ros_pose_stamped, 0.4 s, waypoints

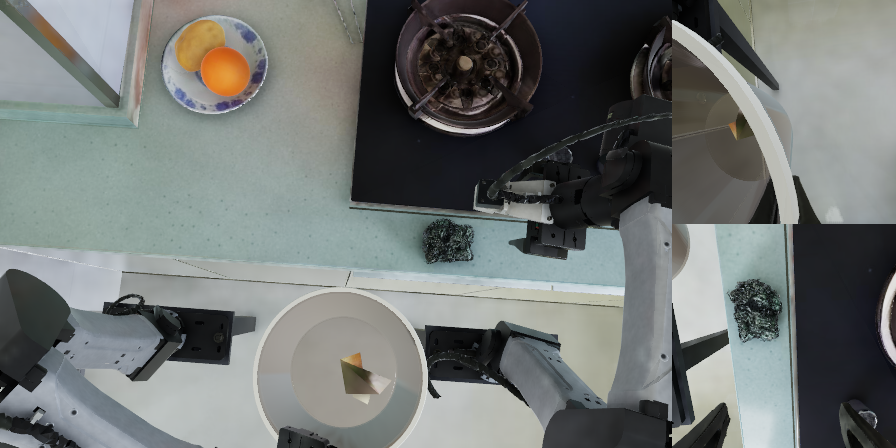R 203 -253 143, 7 28 -96, 100 -6 6, 80. L -139 -14 101, 7 -44 -89, -99 8 -11, 12. Camera 49 -9 816, 18 1 -98, 7 -100 0
right_pose: {position: {x: 0.2027, y: -0.2526, z: 0.1433}, orientation: {x: -0.716, y: -0.682, z: -0.126, w: 0.078}}
right_gripper: {position: 0.0796}
left_pose: {position: {x: -0.1386, y: -0.0138, z: 0.1015}, orientation: {x: 0.650, y: -0.724, z: 0.192, w: 0.126}}
left_gripper: {position: 0.0115}

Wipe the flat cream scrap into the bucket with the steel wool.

right_pose: {position: {x: 0.1935, y: -0.2720, z: 0.1682}, orientation: {x: -0.700, y: -0.698, z: -0.104, w: 0.107}}
right_gripper: {position: 0.0799}
left_pose: {position: {x: -0.1284, y: 0.0003, z: 0.1667}, orientation: {x: 0.649, y: -0.732, z: 0.187, w: 0.089}}
left_gripper: {position: 0.0000}
